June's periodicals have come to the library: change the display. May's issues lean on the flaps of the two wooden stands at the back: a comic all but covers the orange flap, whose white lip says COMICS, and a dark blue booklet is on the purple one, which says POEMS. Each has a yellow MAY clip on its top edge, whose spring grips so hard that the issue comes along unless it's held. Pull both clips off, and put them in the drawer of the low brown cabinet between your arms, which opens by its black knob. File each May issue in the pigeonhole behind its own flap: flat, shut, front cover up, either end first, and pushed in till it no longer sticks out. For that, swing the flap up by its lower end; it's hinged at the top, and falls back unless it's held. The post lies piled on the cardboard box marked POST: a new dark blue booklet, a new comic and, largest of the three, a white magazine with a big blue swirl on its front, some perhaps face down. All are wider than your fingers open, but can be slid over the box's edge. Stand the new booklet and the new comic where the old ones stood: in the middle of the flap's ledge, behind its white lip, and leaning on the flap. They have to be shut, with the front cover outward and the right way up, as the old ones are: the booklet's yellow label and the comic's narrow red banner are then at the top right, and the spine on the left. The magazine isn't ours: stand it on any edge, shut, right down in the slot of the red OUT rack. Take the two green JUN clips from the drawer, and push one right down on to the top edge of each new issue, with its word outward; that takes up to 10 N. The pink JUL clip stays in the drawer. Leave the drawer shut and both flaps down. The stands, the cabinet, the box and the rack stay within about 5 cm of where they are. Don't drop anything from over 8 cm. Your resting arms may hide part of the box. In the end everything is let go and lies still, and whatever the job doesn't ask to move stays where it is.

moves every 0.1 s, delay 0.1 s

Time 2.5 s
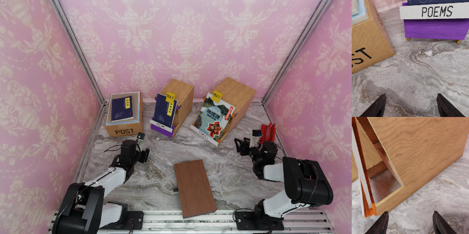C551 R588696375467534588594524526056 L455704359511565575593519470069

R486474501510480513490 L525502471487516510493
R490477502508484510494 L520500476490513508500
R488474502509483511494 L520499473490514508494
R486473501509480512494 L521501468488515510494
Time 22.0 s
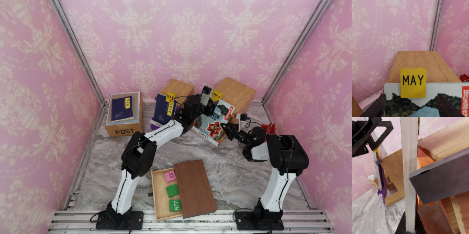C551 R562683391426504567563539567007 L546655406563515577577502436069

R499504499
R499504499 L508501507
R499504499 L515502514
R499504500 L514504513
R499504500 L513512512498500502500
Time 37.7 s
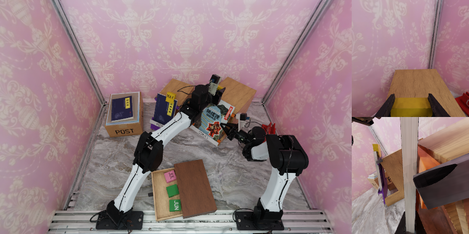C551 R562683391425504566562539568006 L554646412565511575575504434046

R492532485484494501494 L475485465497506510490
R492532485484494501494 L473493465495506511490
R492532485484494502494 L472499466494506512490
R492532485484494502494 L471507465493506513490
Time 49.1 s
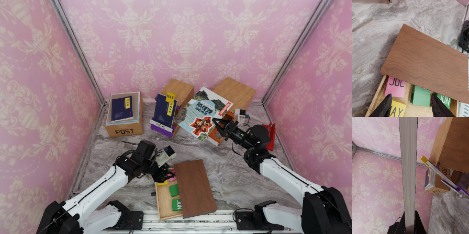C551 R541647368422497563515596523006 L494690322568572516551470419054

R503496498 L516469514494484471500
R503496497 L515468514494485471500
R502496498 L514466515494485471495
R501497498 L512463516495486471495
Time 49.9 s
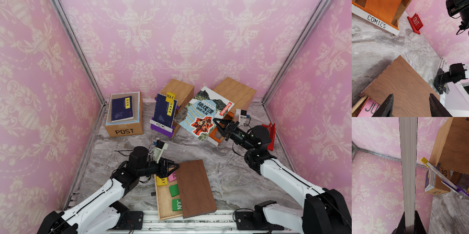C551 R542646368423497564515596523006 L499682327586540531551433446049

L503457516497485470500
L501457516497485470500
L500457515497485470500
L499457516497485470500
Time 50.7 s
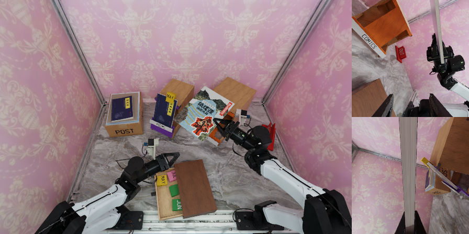C551 R542646367423496564515596524006 L501669334586506551524408470049

L493459519496485468500
L494457521496485468500
L498460521499488474500
L500460520502491479500
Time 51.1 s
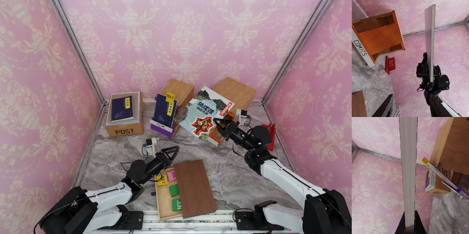C551 R542646367423496564515596524006 L502665339578494562507402482049

L502460518505494484500
L503465513505496487500
L503472509504497490500
L504476508504498492500
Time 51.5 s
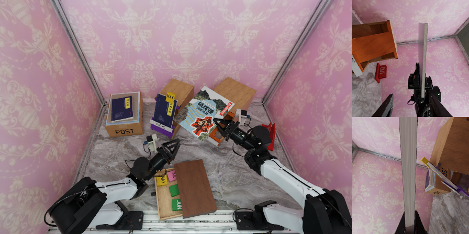C551 R542646367423496564515596524006 L504660344574487566499402482049

L504478508504498492500
L504479508504498493500
L504479507504498493500
L503479505504499493500
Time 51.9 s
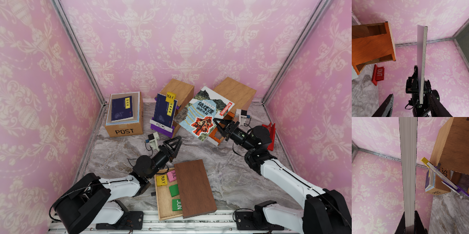C551 R542646367423496564515596524006 L505659346573486567497402482049

L501480504504499494500
L500483502504499495500
L500483501504499495500
L500483501504499495500
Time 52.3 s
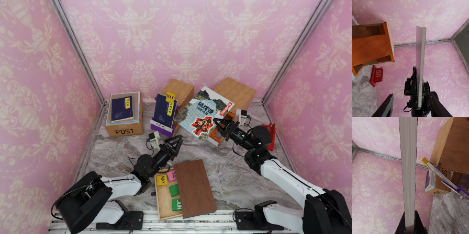C551 R542646367423496564515596524006 L506658347573485567496402482049

L500483501504500495500
L500483501504500495500
L500483501504500495500
L499483501504499495500
L499483501504499495500
L500483501504500495500
L500483501504500495500
L500483501504500495500
L500483501504500496500
L500483501504500496500
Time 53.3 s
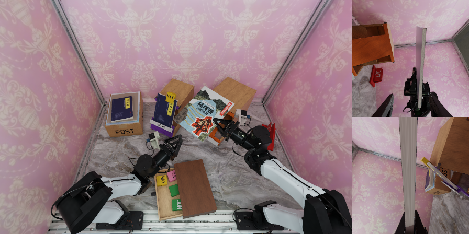C551 R542646367423496564515596524006 L506658347572485567495402482049

L500483501504500496500
L499484501504499496500
L499484501504499496500
L499486501504499496500
L499487500504500496500
L499487500504500496500
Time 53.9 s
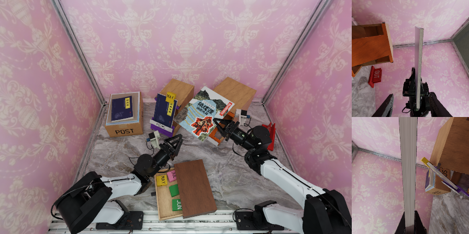C551 R542646367423496564515596524006 L506656347572483567495402482049

L499488500503500497500
L499490501503500497500
L499490501503499497500
L499490501503499497500
L499490501503499497500
L500490501503500497500
L500491501502500497500
L500491501502500497500
L499490501503500497500
L499490501503500497500
L506488507502499497500
L511487511502499497500
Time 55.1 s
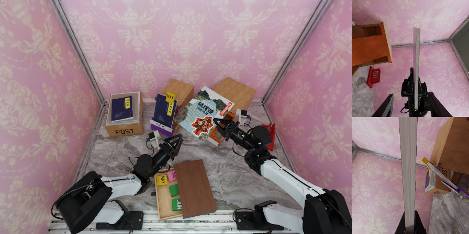C551 R542646367423496564515596524006 L506656347572482567494402481049

L513486514502499497500
L510490510
L508492508
L507493507
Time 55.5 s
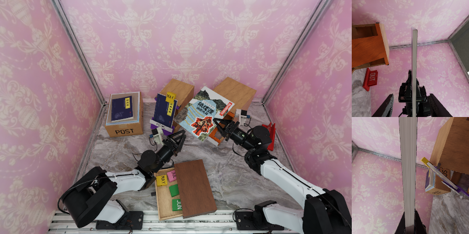C551 R542646367423496564515596524006 L510653351572481567493402480049

L508493508
L508494508
L506496506
L506497505
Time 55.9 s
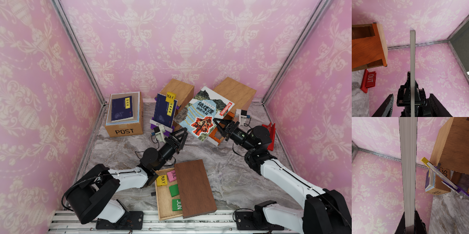C551 R542646367423496564515596524006 L512652353572480567492403479049

L506496506
L506496506
L504497504499499499460
L502498502499499500460
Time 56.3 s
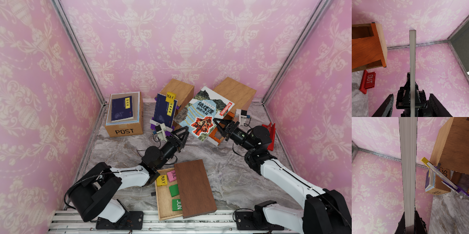C551 R542646367423496564515596524006 L513651354571480567492403479030

L502498502499500500470
L501498502500500500491
L501499501500500500494
L501499502500500500494
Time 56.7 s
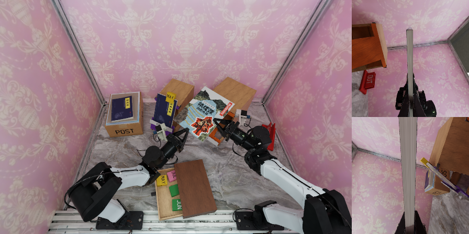C551 R542646368424496565516596524006 L513651354571480567491402480006

L501498502500500500494
L501498502
L500498502
L500498502
L500499502
L501499502
L501498502
L500499502
L500498502
L500498502
L500498502
L501499502
L501498502
L501498501
L500499502
L500499502
L501499502
L501499501
L501499501
L501499501
L500499502
L500499502
L500499502
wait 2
L501499501
R500499501500500500522
R500499500500500500522
R500500500500500499516
R500504501 L500496499
R500504500 L500496499
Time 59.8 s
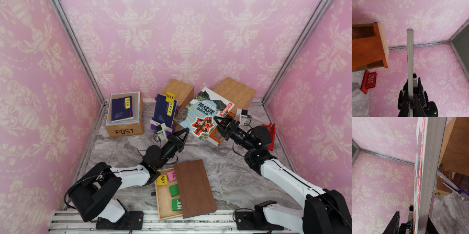C551 R542645368424495565514596525027 L513652354571481568492402481006

R500504500 L500496499
R511505491499500498505 L500497499
R522507481499500498505 L500497499
R522509479 L499498500
R527519478499500495500 L497501502
R530527480499499493500 L493504505499495500495
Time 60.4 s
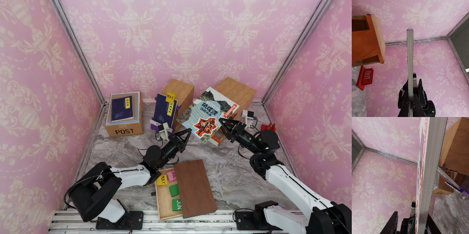C551 R548641361424491564514595530031 L516650352575479563490403480006

R525529484498500493500 L492505507499494501494
R517536493502499488491 L492504506500494500494
R511546502504498483491 L492499504502495499494
R510558510505498480491 L481501494498498501494
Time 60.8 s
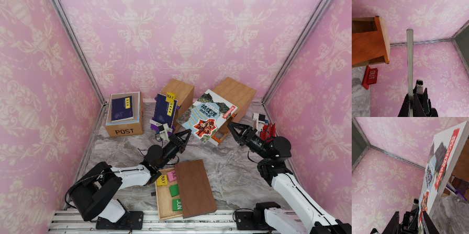C551 R555641357423489563520589540024 L516654354574485566494401484006

R510561514505499479495 L470504486494499503494
R505551509504499483500 L469503484494500503494
R505546508506499484495 L469502481493502502494
R506546509507499483500 L472508479491504503494
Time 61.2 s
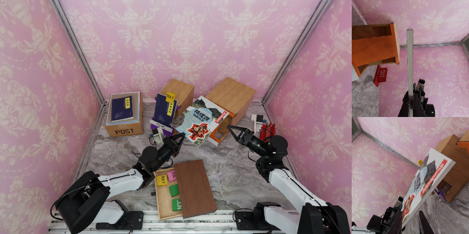C551 R557649361422494562533580550017 L507657351573495568500400492006

R507546511504500485500 L474514480490504504494
R507548511504500485500 L474517478489504505494
R506547510506500484500 L474520477488505505494
R506547510504501485500 L475520477488504505494
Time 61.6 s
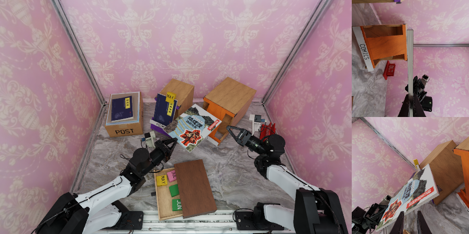C551 R559655365421496561543567560015 L498663345574509567508400505006

R507548510504501485493 L474522476487504505495
R507547510505501485493 L475525475486504506495
R508547510504501486500 L476526475487504505495
R507546510505500486500 L477529473486504506495
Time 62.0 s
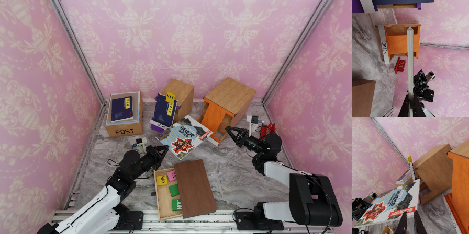C551 R560661368421499561551554567007 L489668339574522564514403518006

R507545510506500485500 L477531471486505506495
R507543510506500486500 L478529472487505506495
R508544513508500484493 L487521479492505504495
R509545515511500483493 L497513486496505503495
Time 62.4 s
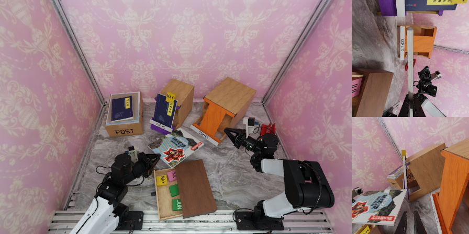C551 R560668372421502561557538573000 L480676333572535560519407532006

R509549517512500481500 L503505492500505501495
R509552516513500481500 L503499496503504500495
R508551516514500480500 L503495499505503499495
R509552516514500480500 L504493500505503498495
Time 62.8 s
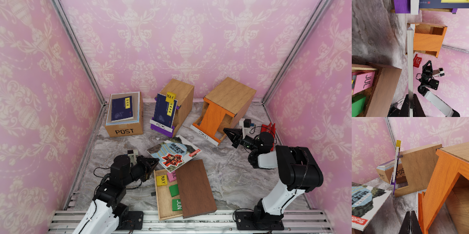C551 R561677378421504561561514578000 L480679330572540556522409536006

R508550515513500481500 L504492500506502498495
R507547512510500484500 L503492501506502498495
R506544509507500486500 L502492501506502498495
R505540507504500489500 L502492502506502498495
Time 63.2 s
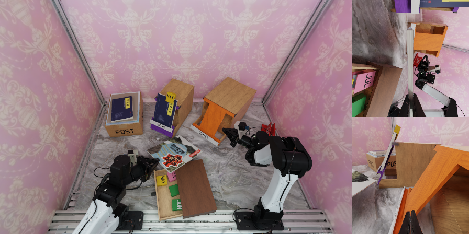C551 R562685383421504562561488579000 L480679330573540556522409536006

R505538505501500491500 L503492501506502498495
R505537503498500492500 L503492501506502498495
R505537502496500494500 L503492501506502498495
R505537501495501495500 L503492501506502498495
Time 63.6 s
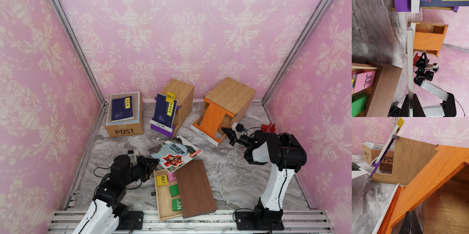C551 R562687386421503561559473577000 L480679330573540556522409536006

R505539501493501495500 L503492501506502498495
R505538500493501495500 L503492501506502498495
R505536500492501496500 L503492501506501498495
R504535498490501498500 L503492502506501498495
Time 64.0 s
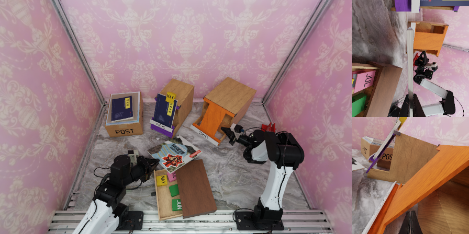C551 R562688387421503561557466575000 L480679330573540555522409536006

R504535496488501499500 L502492502505501498495
R504533495487501500500 L501491503505501498495
R504532495487501500500 L501490503505501498495
R504532495487501500500 L502490502506501498495
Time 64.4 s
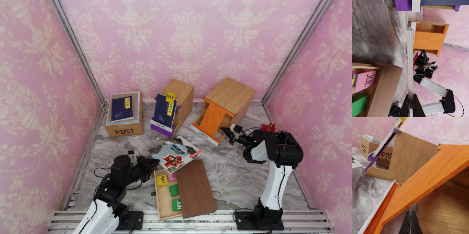C551 R562689388421503561557465574000 L481679330574540555522409536006

R504532495487501500500 L502490503506500499495
R504532495487501500500 L501490503506500499495
R504533495487501500500 L500491504505500499495
R504533495487501500500 L500491504505499499495
R504530495487501500500 L501491503505500499495
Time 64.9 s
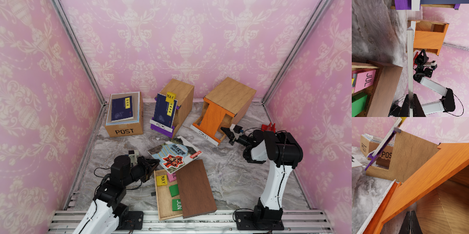C551 R562691388421504562557465575000 L481679330574540555522409536006

R504526495488501500500 L501490503505500498495
R504525495488501500500 L500490504505499498495
R503525495488501501500 L500490504505499498495
R503524495488501501500 L501491503505500498495
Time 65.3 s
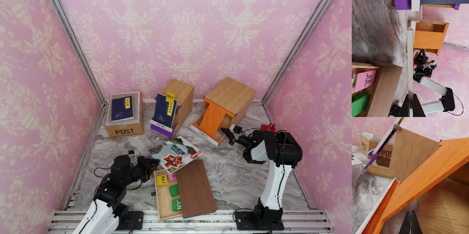C551 R562691388421504562557465575000 L481679330574540555522409536006

R503524495488501501500 L500491504505499498495
R503524495489501501500 L501491503505500498495
R503524495488501501500 L501491503505500499495
R503524495489501501500 L501491503505500499495
R503524495488501501500 L501491503505500499495
R503524495489501501500 L500491503505499498495
R503524495488501501500 L500491504505499498495
R503524495488501501500 L500491504505499498495
R503524495488501501500 L500492504504499499495
R503524495488501501500 L500492503505499499495
R503524495488501501500 L500492503505499499495
R503523495489501500500 L500491504505499499495
R502520495491501500500 L500493504504499499495
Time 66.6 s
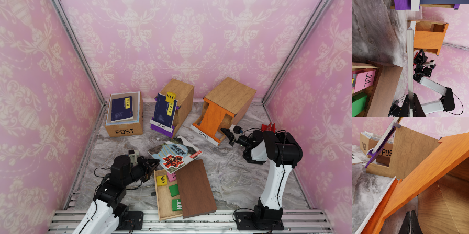C551 R562694387422507562557469576000 L481679330574540555522409535006

R501513496494500500500 L500492504504499499495
R500508498496500500500 L500492504505499499495
R500507498497500500500 L500491504505499498495
R500506498 L500491504505499498495
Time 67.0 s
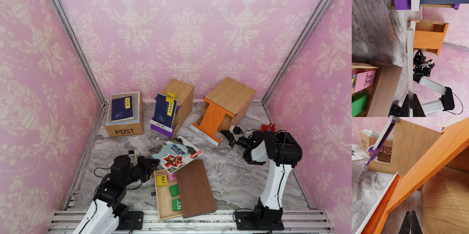C551 R563695387422509562557472577000 L481679330574540555522409535006

R500506498 L500491504505499499495
R500506498 L500492504505499499495
R500506498 L500492504505499499495
R500506498 L500492504505499499495
R500505498 L500492504505499499495
R500505498 L500492504505499499495
R500504498 L500493503504499499495
R500503499 L500495503503499499495
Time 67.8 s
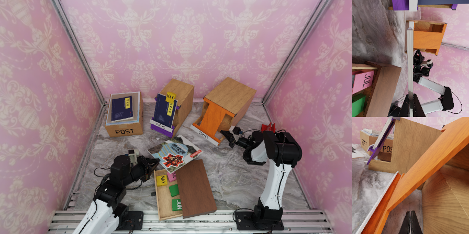C551 R563696387422509562558473577000 L481678330574538556522408533006

R500503499 L500497501
R500502499
R500502499
R500502499
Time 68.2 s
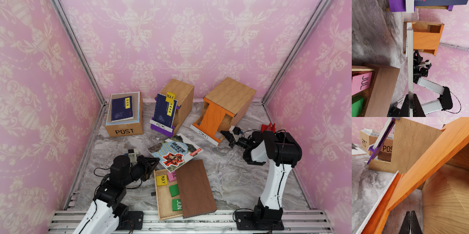C551 R563697387422510562557473577000 L481678331574537557521408532006

R500502499
R500502499
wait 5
R492501507
R485502515
R482502519
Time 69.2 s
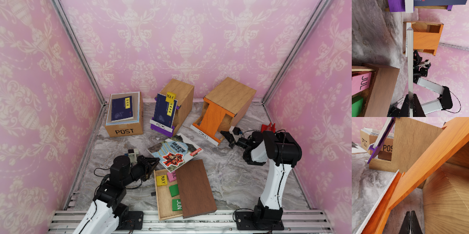C551 R562698387422510561557474578000 L481677331574537557521408532006

R481499520
R485497516
R489498514
R492500510
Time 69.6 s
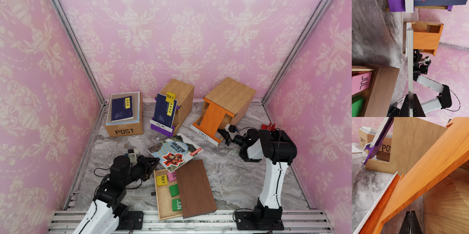C551 R558698392421510561557472578000 L481677331574537557521408532006

R494501507
R494502505
R494502505
R490499500
R485497494
R478491486
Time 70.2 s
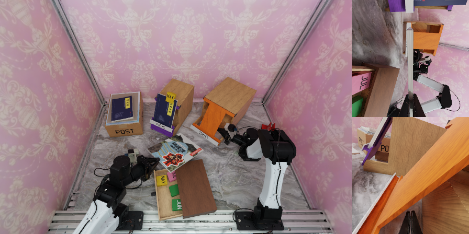C551 R558697392422509562558471576000 L481677331574537557521408532006

R471485478
R466472472
R464460470
R468445473
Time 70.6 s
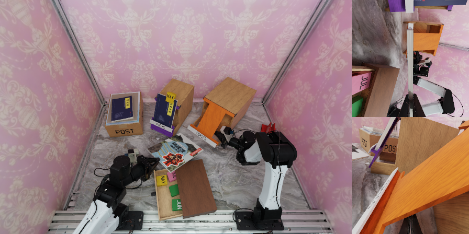C551 R549695384423513562558474577000 L481677331574537557521408532006

R471438477503500502500
R477433483503500502500
R481430488503501503500
R488430494502501503500
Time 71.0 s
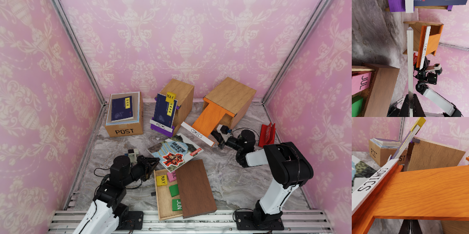C551 R542678376422513561557473578000 L481677331574537557521408532006

R493428499502501502500
R495444503502500502500
R496458503503500502500
R496474502504500502500
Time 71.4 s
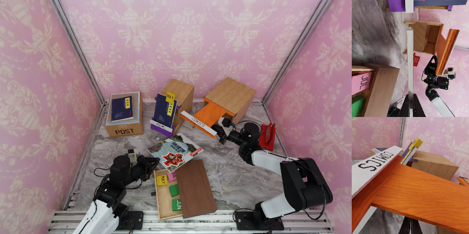C551 R541665376422514561557475578000 L481677331574537557521408532006

R496479501504500502500
R496475502506500503500
R496474502507500503500
R496473502507500503500
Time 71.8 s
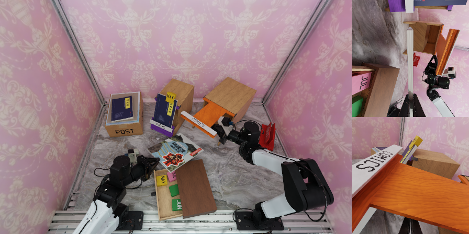C551 R541667376422516561557477579000 L481677331574537557521408532006

R496473502507500503500
R496473502507500503500
R496472502508500503500
R496472502508500503500
R496472502508500503500
R496472502508500503500
R496472502508500503500
R496472502508500503500
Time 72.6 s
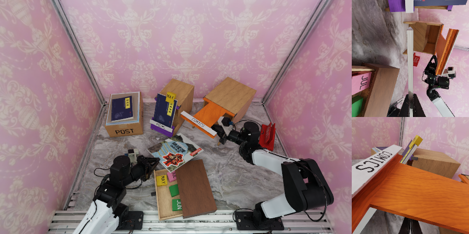C551 R541667376422516561557478579000 L481677331574537557521408532006

R496472502508500503500
R496475502508500502500
R497479501507500502500
R497480501507500502500
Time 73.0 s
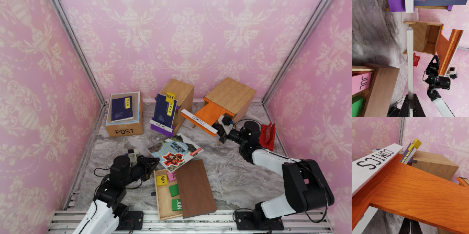C551 R541665376422515561557477579000 L481677331574537557521408532006

R497480501507500502500
R497481501506500502500
R497481501506500502500
R497481501506500502500
R497481501506500502500
R497481501506500501500
R497481501507500501500
R497481501507500501500
R497482501506500501500
R497482500506500501500
R497483500506500501500
R497483501506500501500
R497484500506499501500
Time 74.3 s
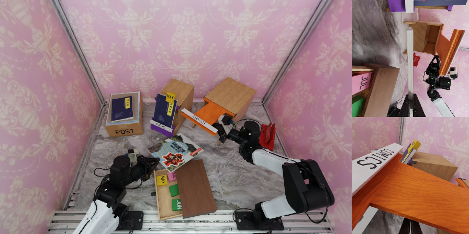C551 R541665376423514562558477578000 L481677331574537557521408532006

R497484500506499501500
R497484500506499501500 L509500513503502499495
R497484500506499501500 L517500525505503497495
R497484501506500501500 L523499534507504496495
R498485501506500501500 L526496536510504494495
R498485500506500501500 L529486537515504492495
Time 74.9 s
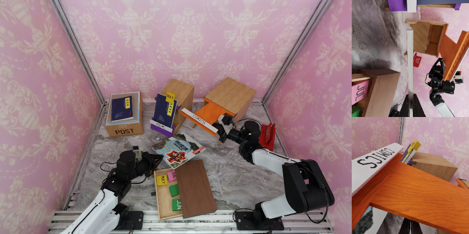C551 R541664376422514562558476578000 L486684339575539554523409534006

R498486500505499501500 L529478537518504490495
R498486500505499501500 L530476539519504489495
R498486500505499501500 L529473541520503488495
R498486500505500501500 L530469540521503488495
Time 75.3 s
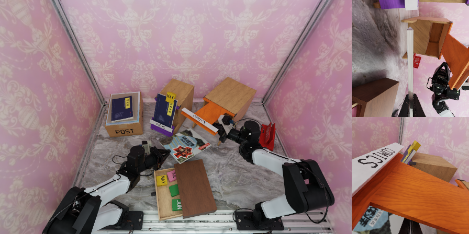C551 R541664376422514562558476578000 L494688349579532553520406527006

R498487500505500501500 L523466530519502489495
R498487500505500501500 L519468525518502489495
R498487500505499501500 L516473522515502490495
R498487500505499501500 L515481522512501492495
